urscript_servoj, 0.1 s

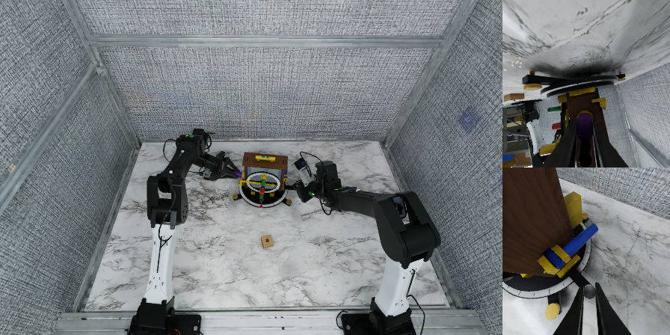R joints 17 111 61 9 -14 -12, 463 -118 63, 63 45 -64, 59 -81 1, 15. L joints -6 148 133 -70 55 -86, 496 114 89, -3 -82 -57, 98 -14 15, 22. Camera -119 60 885, 63 0 -78, -1 -100 0
servoj([0.2977, 1.9338, 1.0725, 0.1484, -0.2513, -0.2136]) # right
rq_move(214) # right
servoj([-0.0985, 2.5816, 2.3275, -1.2206, 0.9578, -1.5089]) # left
rq_move(196) # left

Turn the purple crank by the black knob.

servoj([0.2993, 1.9518, 1.0720, 0.1588, -0.2523, -0.2106]) # right
servoj([-0.0999, 2.5400, 2.2471, -1.1134, 0.9689, -1.5125]) # left
rq_move(216) # left
